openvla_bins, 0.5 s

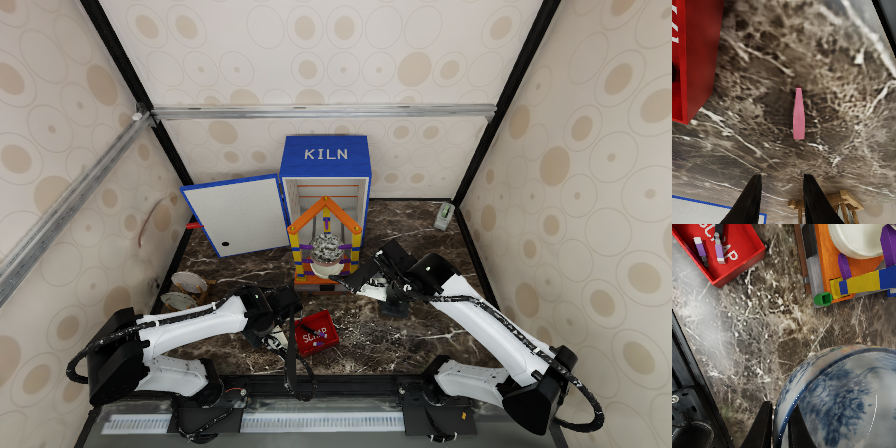R 128 201 747, -18 43 89, 23 -86 46, 10. L -205 306 821, -17 46 87, -70 57 -43, 31. Camera 907, 0 -64 -77

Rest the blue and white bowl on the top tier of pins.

85 125 117 133 122 126 8 126 131 129 127 129 132 86
